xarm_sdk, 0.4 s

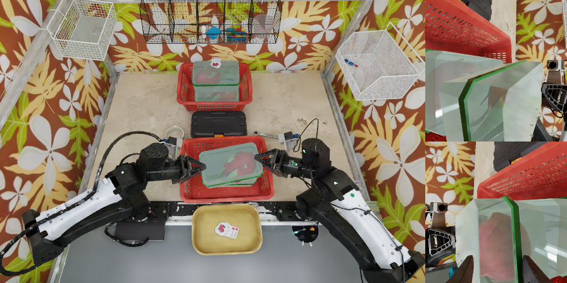R 139 -130 181, 40 81 -43, 4 -48 -88, 47. L 109 77 177, 25 -85 -47, 1 -49 87, 36. Camera -185 27 887, 49 1 -87, 0 -100 -1
right.set_servo_cartesian([138.6, -130.5, 181.4, -115.8, -12.7, -20.1])
right.set_gripper_position(432)
left.set_servo_cartesian([108.5, 76.9, 176.9, 118.4, -6.5, 12.8])
left.set_gripper_position(331)

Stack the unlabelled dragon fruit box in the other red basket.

right.set_servo_cartesian([141.1, -131.7, 178.4, -115.9, -12.0, -21.3])
right.set_gripper_position(399)
left.set_servo_cartesian([120.4, 85.9, 178.2, 117.4, -6.8, 16.6])
left.set_gripper_position(620)
